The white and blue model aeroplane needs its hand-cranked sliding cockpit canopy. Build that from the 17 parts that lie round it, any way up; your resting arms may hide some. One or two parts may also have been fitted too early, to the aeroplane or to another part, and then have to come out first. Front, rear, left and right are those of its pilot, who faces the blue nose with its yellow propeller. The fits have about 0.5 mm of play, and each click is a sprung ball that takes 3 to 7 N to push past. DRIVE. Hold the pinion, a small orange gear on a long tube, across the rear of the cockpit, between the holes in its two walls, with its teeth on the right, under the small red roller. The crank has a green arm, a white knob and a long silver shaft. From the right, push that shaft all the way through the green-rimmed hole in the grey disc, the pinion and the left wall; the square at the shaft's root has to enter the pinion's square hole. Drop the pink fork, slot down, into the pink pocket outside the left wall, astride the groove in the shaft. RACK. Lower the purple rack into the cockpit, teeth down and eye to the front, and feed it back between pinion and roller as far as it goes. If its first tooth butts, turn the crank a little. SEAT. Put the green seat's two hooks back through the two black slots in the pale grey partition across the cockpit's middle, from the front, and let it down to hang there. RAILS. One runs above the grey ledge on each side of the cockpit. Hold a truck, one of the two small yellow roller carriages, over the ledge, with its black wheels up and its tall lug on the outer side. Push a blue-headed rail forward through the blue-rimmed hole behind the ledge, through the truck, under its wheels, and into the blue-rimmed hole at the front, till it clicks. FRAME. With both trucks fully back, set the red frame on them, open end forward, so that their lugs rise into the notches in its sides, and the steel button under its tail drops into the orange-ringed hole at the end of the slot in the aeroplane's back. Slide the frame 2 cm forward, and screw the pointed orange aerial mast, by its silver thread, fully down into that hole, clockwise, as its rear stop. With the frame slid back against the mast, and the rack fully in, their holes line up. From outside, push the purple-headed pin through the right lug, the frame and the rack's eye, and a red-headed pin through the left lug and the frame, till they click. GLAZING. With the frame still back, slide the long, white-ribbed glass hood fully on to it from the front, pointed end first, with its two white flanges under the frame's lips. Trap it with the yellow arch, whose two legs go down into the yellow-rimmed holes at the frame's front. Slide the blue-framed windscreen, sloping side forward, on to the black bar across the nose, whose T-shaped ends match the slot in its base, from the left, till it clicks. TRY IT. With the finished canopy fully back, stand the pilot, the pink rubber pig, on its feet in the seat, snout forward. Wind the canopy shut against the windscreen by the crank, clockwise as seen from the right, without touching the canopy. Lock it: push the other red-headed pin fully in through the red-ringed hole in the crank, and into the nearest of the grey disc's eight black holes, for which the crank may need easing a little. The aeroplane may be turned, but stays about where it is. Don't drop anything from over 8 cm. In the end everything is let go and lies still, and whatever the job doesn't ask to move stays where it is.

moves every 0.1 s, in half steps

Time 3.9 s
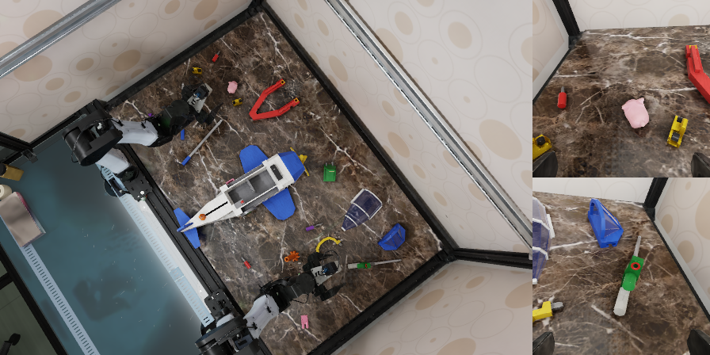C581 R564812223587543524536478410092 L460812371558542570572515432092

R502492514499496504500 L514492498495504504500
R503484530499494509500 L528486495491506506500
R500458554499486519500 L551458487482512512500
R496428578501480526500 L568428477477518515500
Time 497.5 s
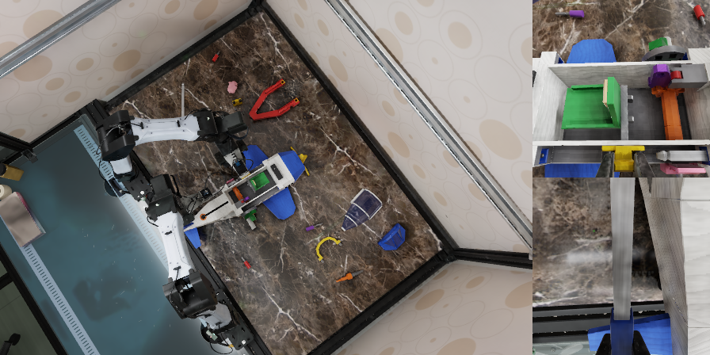C581 R438815269498600499552500415013 L489806301539569439414504449014

L506528499492502511490
L504528498492502511490
L501528498493500510490
L496528495496500509490
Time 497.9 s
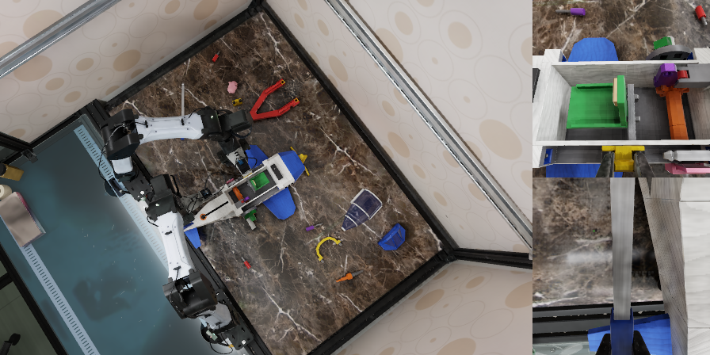C581 R438815269498600499552500415013 L490807302538569438414502449014

L493526493497500508490
L493526493497500508490
L492526494497498508490
L492526494497498508490
L492526494497498508490
L492526494497498508490
L492526494497500508490
L492524494497500508490
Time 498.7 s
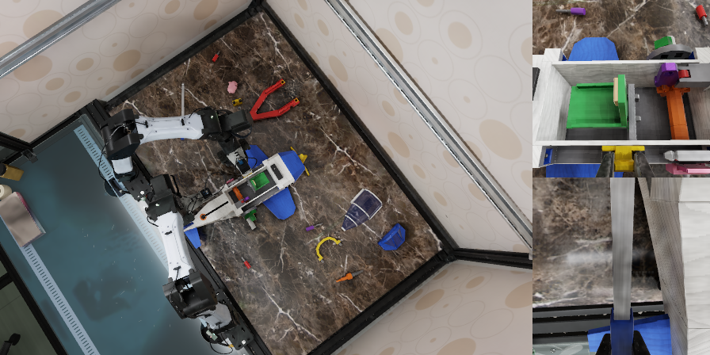C581 R438815269498600499552500415013 L490807302538569438414502449014

L492524494497500508490
L492524494497500508490
L492524494497500508490
L492524494497500508490
L492524494497498508490
L492524494497500508490
L492522494497500508490
L492520494497500508490
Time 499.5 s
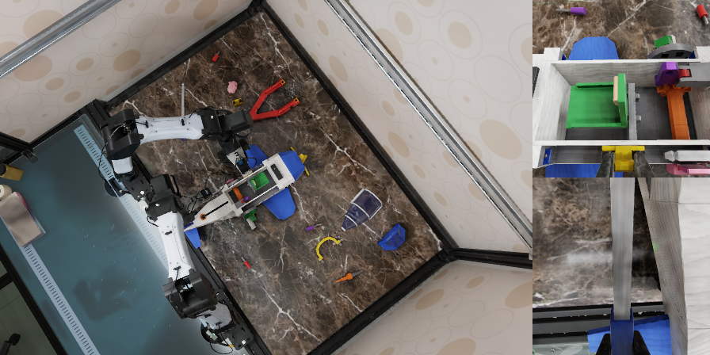C581 R438815269499600499552500415013 L490808302538569438414502449014

L492520494497500508490
L492520494497500508490
L492520494497500508490
L492520494497500508490
L492520494497500508490
L492520494497500508490
L493518495497500508490
L495512497498500506490
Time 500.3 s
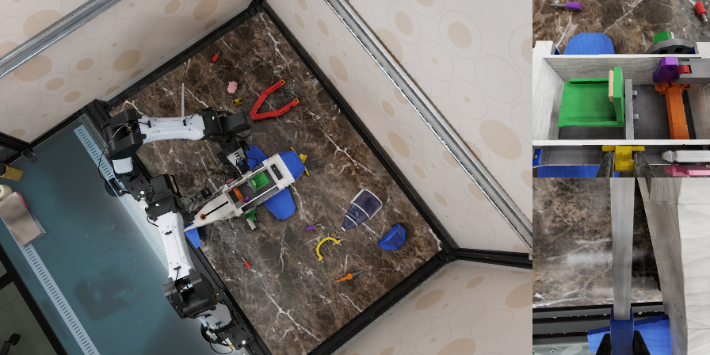C581 R438815269499600499552500415013 L489810301536569438414500449014

L497502498
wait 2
L493494495
L490490493
L489488492
L487484491
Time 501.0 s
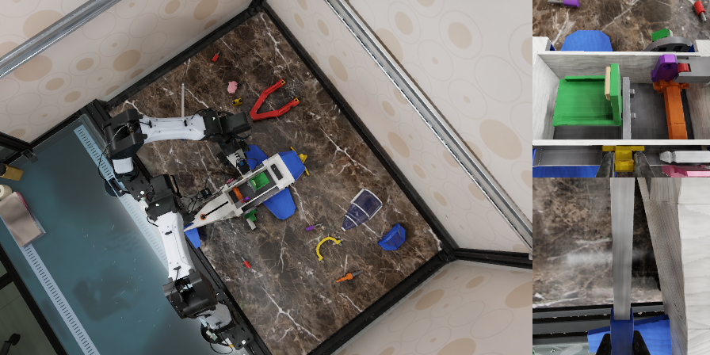C581 R438815269499600499552500415013 L489811301536569437414498449014

L484480488
L482476487
L479472485
L489476492
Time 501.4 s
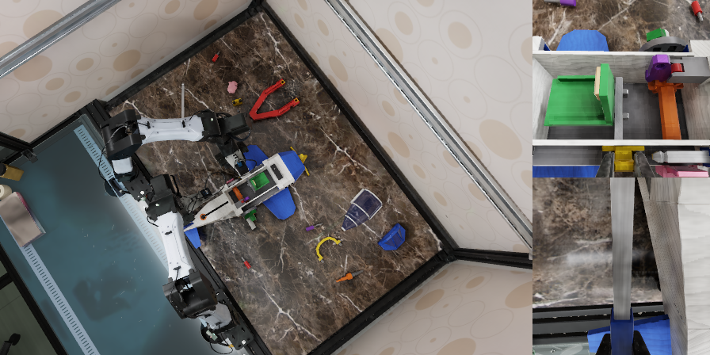C581 R438815269499600499552500415013 L487811300536569437414498449014

L495482497
L500484500
L500484500
L498484499
L498484499
L498484499
L498484499
L498484499
L500484500
L500484500
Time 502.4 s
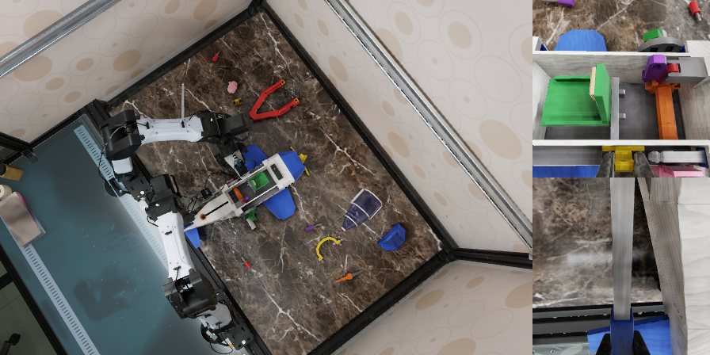C581 R438815269499600499552500415013 L487811300535570437414497449014

L502484501
L502484501
L502484501
L503484500
L503484500
L502484501
L502484501
L503484500
L502484501
L503484502
L502484501
L502484501
L502484501
L502484501
L502484501
L504484501
L504486501
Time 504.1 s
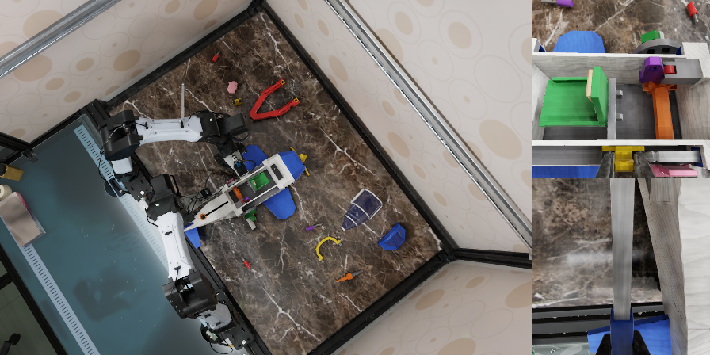C581 R438815269499600499552500415013 L486810299535569437414497449014

L505490503
L505492503
L505492503
L506496502
L506498502
L506500502
L503500502
L505498503
L505500503
L503500502
L503500502
L505500503
L505500503
L505498503
L503498502
L505498503
L505500503
L503500502
L505500503
L505498503
L503498502
L503500502
L503500502
L505498503
L505500503
L503500502
L503500502
L505500503
L505500503
L503500502
L503500502
L505500503
L505498503
L505500503
L505500503
L505500503
L507496505502500497490
L511492505503500495490
L511492505503500495490
L511492505503500495490
L511492505503500495490
L511494505503500495490
L509494504503500495490
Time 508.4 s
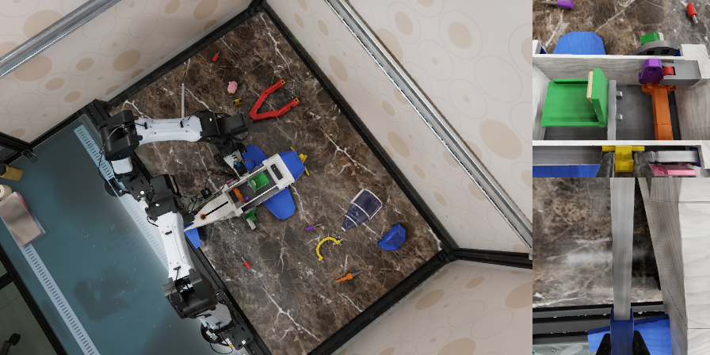C581 R438815269498600499552500415013 L487809300535570437414497449014

L508496506503500495490
L508496506503500495490
L508496506503500495490
L507496505503500495490
L507496505503500495490
L507496505
L507496505
L507496505
L508496503
L507496505
L505498503
L505498503
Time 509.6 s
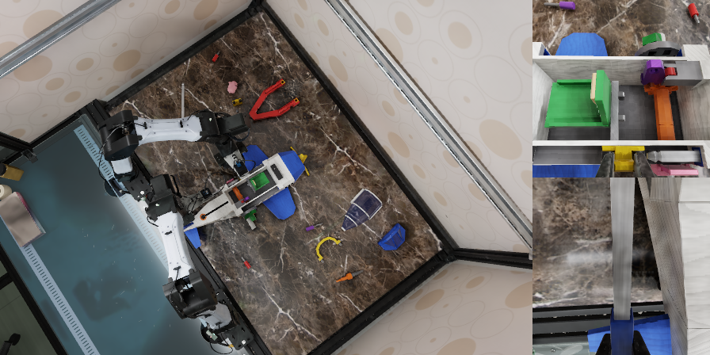C581 R438815269498600499552500415013 L487809300536570438414499449014

L503500502
L503500502
L503500502
L503500502
L503500502
L503500502
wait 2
L497500498
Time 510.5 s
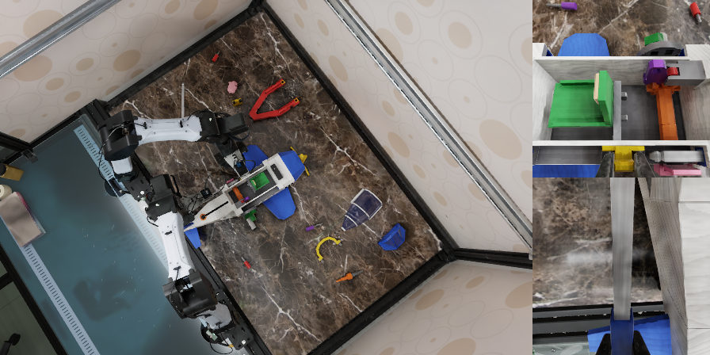C581 R438815269498600499552500415013 L488809300536570438414500449014

L490502493499500502490
L487502491
L482506487497500505490
L477510484495500507490
